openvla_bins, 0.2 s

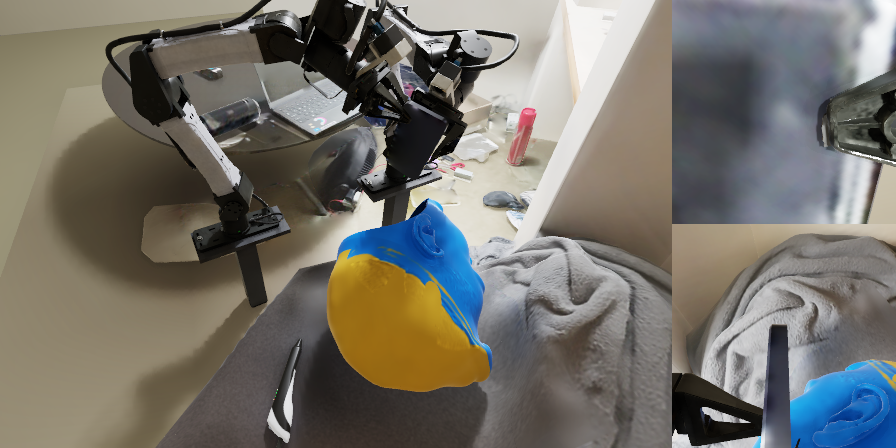R 114 -179 655, 78 62 -11, -59 67 -45, 10. L 132 -145 704, -59 69 -43, -80 -56 21, 89. Camera 1007, 0 -70 -72

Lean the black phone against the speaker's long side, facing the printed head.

128 128 129 127 127 128 0 133 121 133 127 129 128 247
